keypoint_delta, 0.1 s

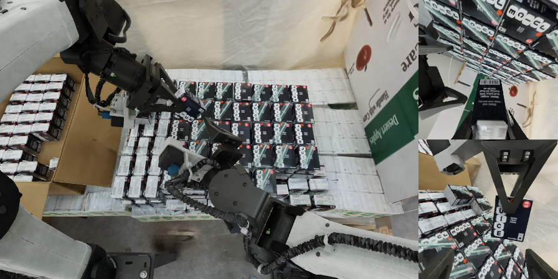R -30 406 199, -44 20 87, 61 -64 46, 82. L -68 372 262, 73 68 -9, -18 32 93, 33. Camera 631, -1 90 43, 100 1 0

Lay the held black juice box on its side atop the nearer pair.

R498485502492478509511479502 L499502500501499495499502505
